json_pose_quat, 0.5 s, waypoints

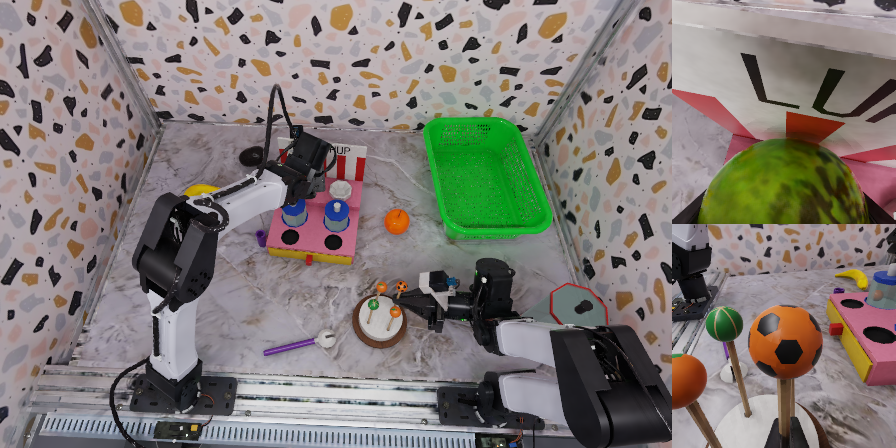R 184 -119 95, 13 97 -18, 99 -14 -3, 4. L 487 111 110, 70 10 -71, 13 -99 -1, 71. Camera -102 14 843, 53 0 -85, 4 -100 2
{"right": {"position": [0.184, -0.119, 0.095], "rotation": [0.428, -0.586, -0.498, -0.474], "gripper": 0.004}, "left": {"position": [0.487, 0.111, 0.110], "rotation": [0.028, -0.923, -0.059, -0.380], "gripper": 0.071}}

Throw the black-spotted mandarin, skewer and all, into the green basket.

{"right": {"position": [0.186, -0.119, 0.111], "rotation": [0.429, -0.583, -0.498, -0.478], "gripper": 0.000}, "left": {"rotation": [0.030, -0.924, -0.057, -0.376], "gripper": 0.067}}
